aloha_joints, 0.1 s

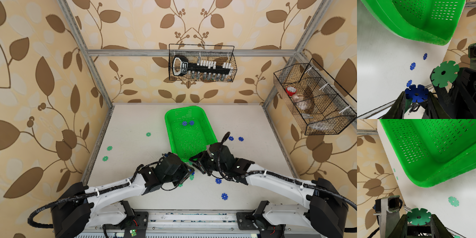R joints 49 73 42 -6 -11 86, 224 -4 150, 36 71 -60, -35 -49 -80, 31. L joints -55 68 34 -5 7 -88, 182 9 129, 34 -70 -62, 33 -53 78, 31. Camera -114 63 882, 64 0 -77, 0 -100 0
[-0.965, 1.185, 0.600, -0.085, 0.117, -1.540, 0.33, 0.847, 1.280, 0.734, -0.109, -0.198, 1.497, 0.33]

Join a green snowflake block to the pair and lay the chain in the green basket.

[-0.956, 1.181, 0.602, -0.086, 0.112, -1.560, 0.21, 0.844, 1.282, 0.734, -0.113, -0.201, 1.495, 0.21]
